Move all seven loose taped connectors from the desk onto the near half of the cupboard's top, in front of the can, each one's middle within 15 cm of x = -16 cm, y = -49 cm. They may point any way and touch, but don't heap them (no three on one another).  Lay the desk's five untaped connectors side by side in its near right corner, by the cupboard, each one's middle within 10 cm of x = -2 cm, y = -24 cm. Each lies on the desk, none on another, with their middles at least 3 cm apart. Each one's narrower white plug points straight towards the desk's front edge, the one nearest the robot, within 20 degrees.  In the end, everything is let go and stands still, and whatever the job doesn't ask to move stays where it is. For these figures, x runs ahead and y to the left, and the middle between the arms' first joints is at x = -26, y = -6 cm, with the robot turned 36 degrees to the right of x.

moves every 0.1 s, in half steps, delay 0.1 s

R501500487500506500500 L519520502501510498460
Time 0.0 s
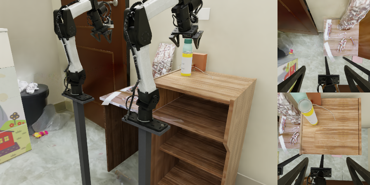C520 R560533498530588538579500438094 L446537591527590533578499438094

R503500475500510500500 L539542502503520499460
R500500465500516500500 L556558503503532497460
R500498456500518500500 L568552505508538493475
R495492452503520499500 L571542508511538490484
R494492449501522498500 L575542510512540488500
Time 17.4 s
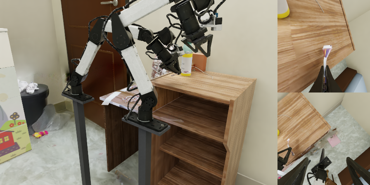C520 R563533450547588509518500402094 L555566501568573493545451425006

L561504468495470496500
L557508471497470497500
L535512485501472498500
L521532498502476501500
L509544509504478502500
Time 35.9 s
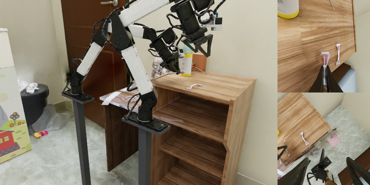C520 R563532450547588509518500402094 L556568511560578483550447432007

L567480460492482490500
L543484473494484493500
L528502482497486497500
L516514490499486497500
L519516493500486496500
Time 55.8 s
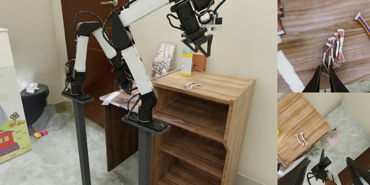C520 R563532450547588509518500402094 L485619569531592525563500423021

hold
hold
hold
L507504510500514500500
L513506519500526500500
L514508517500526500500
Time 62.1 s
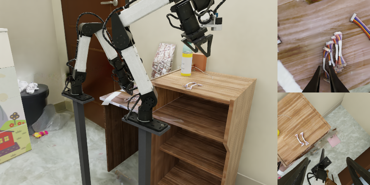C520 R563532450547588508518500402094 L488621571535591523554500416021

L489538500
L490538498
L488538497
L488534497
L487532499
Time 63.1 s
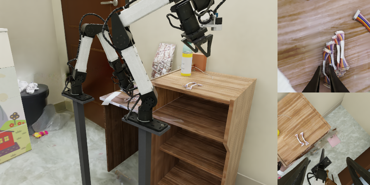C520 R563532450547588508518500402094 L489624571536590523554500416021

L486522496
L490516498
L490516498
L490514498
L490514498498498504495
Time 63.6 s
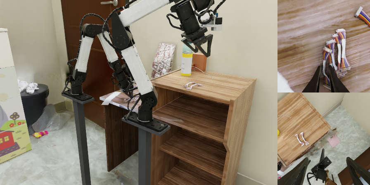C520 R563532450547588508518500402094 L488625571536591523554500416021

L490514498498498504495
L490516498498498505492
L492510499498498504493
L497502501500498500494
L499498502500498500495
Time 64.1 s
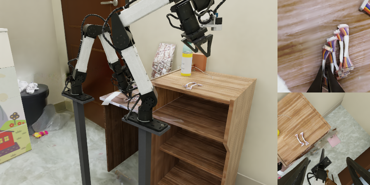C520 R563532450547588508518500402094 L487627570534591522554500416010

L499498502500498500495
L499498502500500500495
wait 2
L499498502500500500506
L499478502
L499456502
L499444502
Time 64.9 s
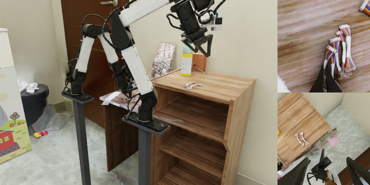C520 R563532450547588508518500402094 L487627570534592522555500416006

L503434503
L508448506
L508464506
L508476506
L510478507
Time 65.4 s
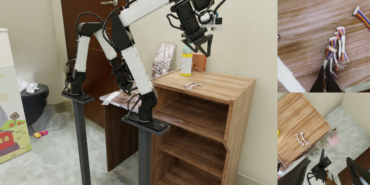C520 R563532450547588508518500402094 L485621569532592521555500416006

L514476508
L516474509
L516476509502500495500
L513482506
L505492502
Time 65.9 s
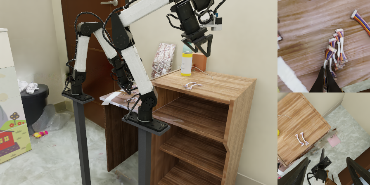C520 R563532450547588508518500402094 L487619570533592522555500416006

hold
hold
hold
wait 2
L514478484499500497500
L527458470495498496500
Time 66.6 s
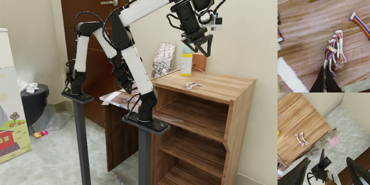C520 R563532450547588508518500402094 L487618570533592522555500416006

L537438457494496495500
L540432450492494494500
L531438446490492498500
L519448447488490501500
L518450447489490504500
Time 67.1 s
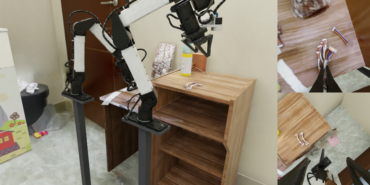C520 R563532450547588508518500402094 L496605563539590519553495416006

L519446449490490502500
L522444451490488502500
L521442453491488500500
L521442454493488501500
L521442454493488501500
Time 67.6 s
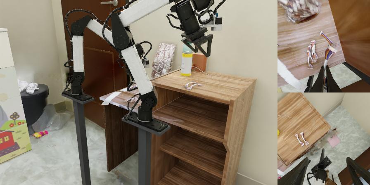C520 R563532450547588508518500402094 L504593552541590514554488417006

L522442455495488502500
L524442456495488502500
L526450457495488502500
L527458455494488504500
L531472455493488506500
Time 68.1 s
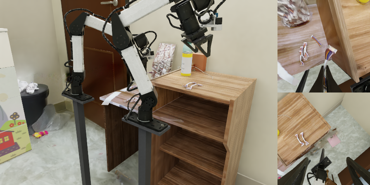C520 R563532450547588508518500402094 L512577542546588510555481419006

L537482453492488507500
L542494451492488507500
L545498450493488506500
L549500450493488506500
L554502450494488504500
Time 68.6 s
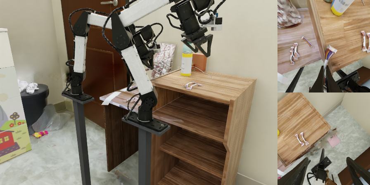C520 R563532450547588508518500402094 L521567531549587506556474421006

L558508449494488504500
L561516448494488504500
L563522447494490504500
L565526448495490502500
L567528449495490502500
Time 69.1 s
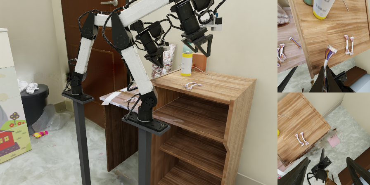C520 R563532450547588508518500402094 L534562520552585501556466425006

L568530447495490502500
L570532448495490502500
L568534447495490502500
L568538447495490502500
L565542448497490503500
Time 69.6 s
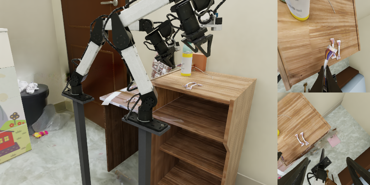C520 R563532450547588508518500402094 L548560509557582497556459428006

L545546463498492505500
L528566477501492507500
L517580488502492510500
L518584489503492508500
L520584489504494506500
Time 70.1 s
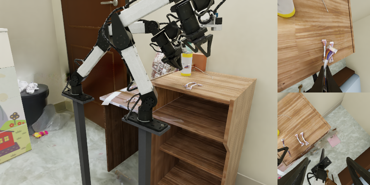C520 R563532450547588508518500402094 L554561503558581495556455430006

L520586489504496506500
L519582491505496504500
L520576494504496502500
L518568495504496502500
L518560495
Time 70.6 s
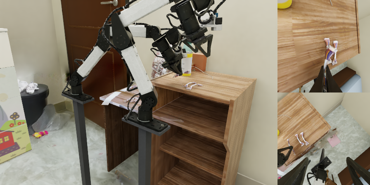C520 R563532450547588508518500402094 L555568502556583495558457430006

L518552495
L516550494
L513550495
L513544495
L513542495
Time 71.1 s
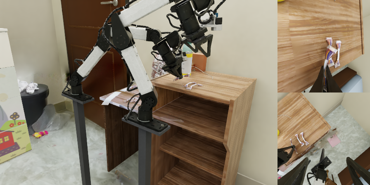C520 R563532450547588508518500402094 L555572502556583495558457430006

L511540496
L511536496
L511534496
L511532496
L511532496
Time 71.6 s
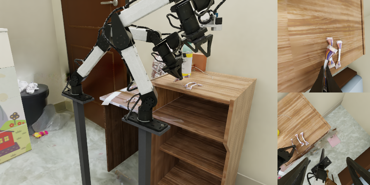C520 R563532450547588508518500402094 L556573502556583495558457431005

L508532497
L505528498
L504524500
L502520501
L499514502
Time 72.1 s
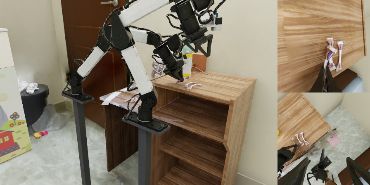C520 R563532450547588508518500402094 L557576501557582497558457431005

L497506501
L500500500
hold
hold
L500498500500500500521
L500496500500500500521
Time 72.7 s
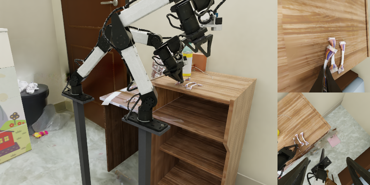C520 R563532450547588508518500402094 L557577502556583497559458431009

L500498500500500500513
hold
hold
hold
L482474501
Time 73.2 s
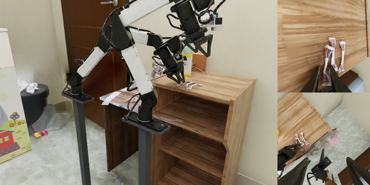C520 R563532450547588508518500402094 L557577502556583497559458431025

L466452502
L445440515501500503500
L427430526503500503500
L416428545505500502500
L418432559508502501500
L419446571510502502500
L422460579512504503500
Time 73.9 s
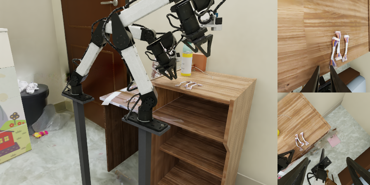C520 R563532450547588508518500402094 L545573504552585499560462430025

L424468586513504506500
L424466584514504504500
L425464578514506504500
L421466576514506504500
L421468576515508505500
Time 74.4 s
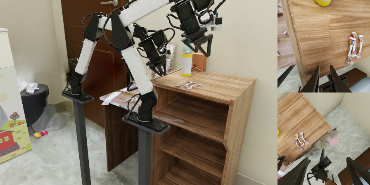C520 R563532450547588508518500402094 L533572518547588504562469428025

L419474577516508507500
L419480577517508510500
L417486577519510511500
L417496577522512514500
L418504575526512516500
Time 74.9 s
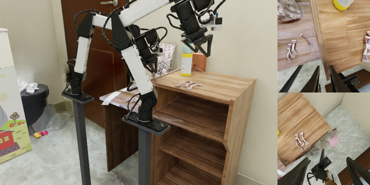C520 R563532450547588508518500402094 L522572530543590510562479424025

L428518573524514515500
L434530569524514515500
L445538567520512509500
L460536563516510503500
L473536560512508497500
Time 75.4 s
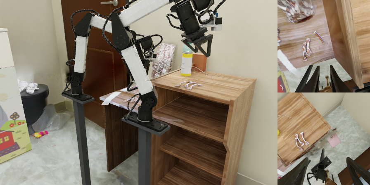C520 R563532450547588508518500402094 L510582542531593518559496420025

L482532560512508492500
L487534558511508490500
L490536557509508489500
L492538556508506488500
L495544555505506489500
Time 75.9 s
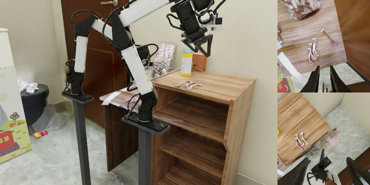C520 R563532450547588508518500402094 L504595552529593521558501419025

L494552552504506491500
L495560550503508493500
L497546531500508496500
L499540526498508495500
L501534522499508493500
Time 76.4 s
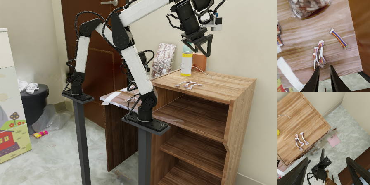C520 R563532450547588508518500402094 L502606561530592525559503419025

L496540523498508495500
L491534516497506497500
L496528509495506496500
L499522506496508494500
L498524505495506496500
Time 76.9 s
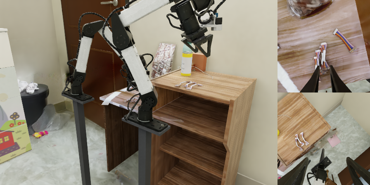C520 R563532450547588508518500402094 L502612565532591525558503419025

L494526504496506498500
L493522501496506498500
L493520501495506498500
L492520503495506498500
L492520503495504498500
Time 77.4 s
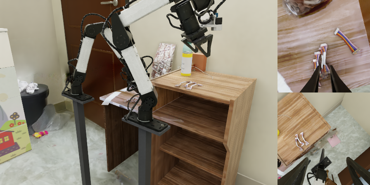C520 R563532450547588508518500402094 L502616565532591525557502418025

L491516500496504500500
L492510499496504500500
L492504499496506498500
L492502499496506498500
L492502499496504498500
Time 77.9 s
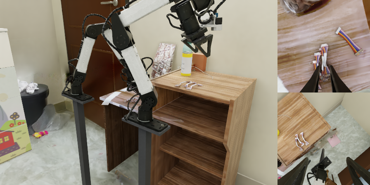C520 R563532450547588508518500402094 L502618566533591525557502418025

L492500499
L498496499
L501494498
L503492499
L502492501
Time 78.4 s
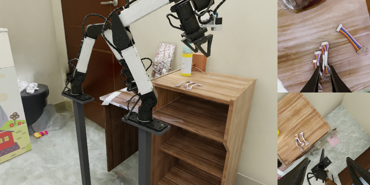C520 R563532450547588508518500402094 L501619566532592523556501417025

L502492501
L503492503
L503492503
L503492503
L504492502
L502496501
hold
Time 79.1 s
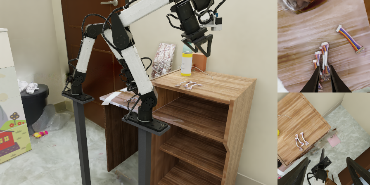C520 R563532450547588508518500402094 L501619566533591523556501417025

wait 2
L500502496
L501506492
L501512492
L501518492
L501522494
L498528495
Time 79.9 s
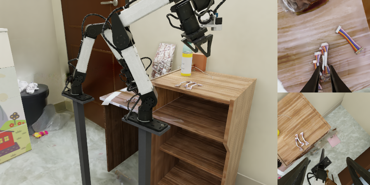C520 R563532450547588508518500402094 L501619566534591524556500417025

L496528494
L494528493498500505500
L493528492497500507500
L493530492497500507500
L493530492497500507500
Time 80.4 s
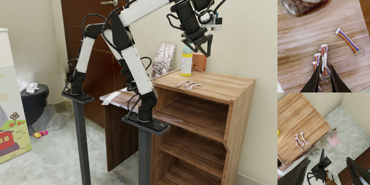C520 R563532450547588508518500402094 L502619566536590524556500417025

L493530490497500507500
L493524492497500507500
L495514496
L500504496
hold
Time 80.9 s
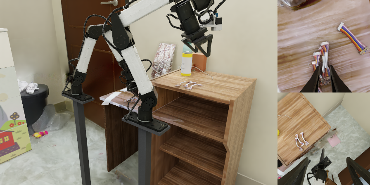C520 R563532450547588508518500402094 L501622566533591523556501417025

hold
L501500494
L500500489
L500502491
L500504496
L498504499
L497504501
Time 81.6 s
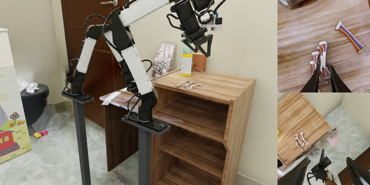C520 R563532450547588508518500402094 L501622564533592523556500417025

L497508501
L500512500
L499514502
L497516501
L499514502
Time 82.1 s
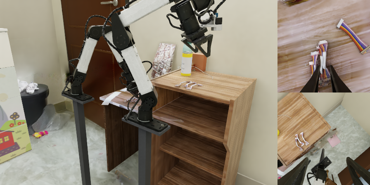C520 R563532450547588508518500402094 L501624564532592523556501417025

L500514500
L497514501
L497510501
L496508500
L497506501
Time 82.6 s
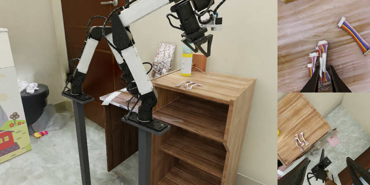C520 R563532450547588508518500402094 L501626564533592523556500417025

L496506500
L496504500
L496504500
L496504500
L496504500
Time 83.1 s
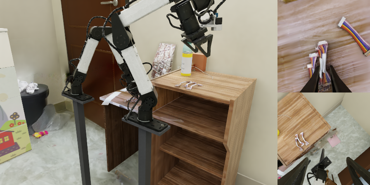C520 R563532450547588508518500402094 L501627564533592523556500417025

L496504500
hold
hold
hold
L500500500500500500495
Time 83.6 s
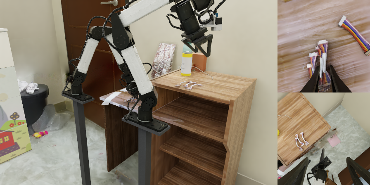C520 R563532450547588508518500402094 L501627564533592523556500417025

L498500499500500500495
L498500499500500500492
L498500499500500500492
L498500499500500500492
L498500499500500500492
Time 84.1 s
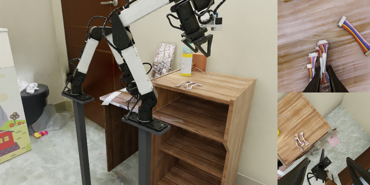C520 R563532450547588508518500402094 L501627564534591523556500417019

L498500499500500500495
L498500499500500500495
L498480499500500500506
L496458498499500502506
L498446499
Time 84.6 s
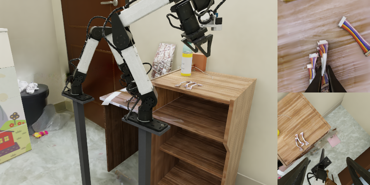C520 R563532450547588508518500402094 L501627564534591523556500417015

L500432500
L507440503
L514450504
L517460506
L519462506502500495500
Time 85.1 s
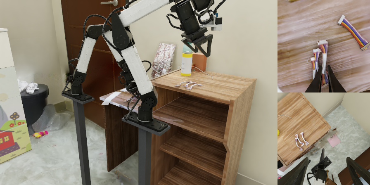C520 R563532450547588508518500402094 L498623564530593522556501417014

L523462508503500493500
L523460508503500493500
L523464508504500491506
L514476504502500495500
L504492502
